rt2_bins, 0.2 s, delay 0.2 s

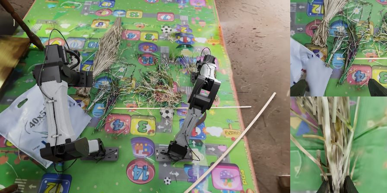R 473 -380 25, 29 -2 -96, -7 -100 0, 24. L 277 247 319, 47 1 -88, 0 -100 -1, 92. Camera -117 -45 915, 47 0 -88, 1 -100 0

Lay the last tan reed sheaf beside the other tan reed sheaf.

0 128 128 128 128 128 128 110 128 128 128 128 128 128 0
